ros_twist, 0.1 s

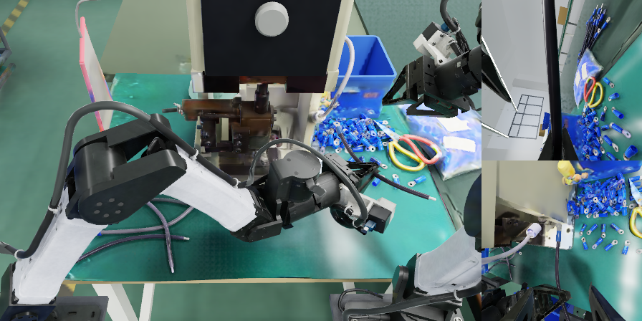R 280 -306 260, 40 43 -81, 7 -90 -44, 54. L 218 -266 161, 45 -89 -3, -19 -6 -98, 6. Camera -252 -15 708, 67 -2 -74, -2 -100 2

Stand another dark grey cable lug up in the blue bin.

right_twist: {linear: {x: 0.021, y: 0.001, z: -0.040}, angular: {x: -0.03, y: 0.04, z: -0.02}}
right_gripper: {position: 0.054}
left_twist: {linear: {x: 0.013, y: -0.020, z: -0.021}, angular: {x: 0.01, y: -0.43, z: -0.11}}
left_gripper: {position: 0.000}
